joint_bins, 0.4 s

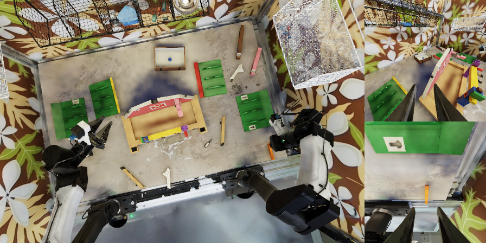R joints -46 84 54 -67 8 -46, 125 -464 79, -21 0 -98, 1 -100 0, 40. L joints 4 77 33 28 50 9, 360 194 207, 66 -73 -17, -74 -67 7, 34. Camera 248 -70 867, 8 -2 -100, -21 -98 0

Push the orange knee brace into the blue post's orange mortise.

130 133 125 136 129 131 109 128 128 128 128 128 128 94
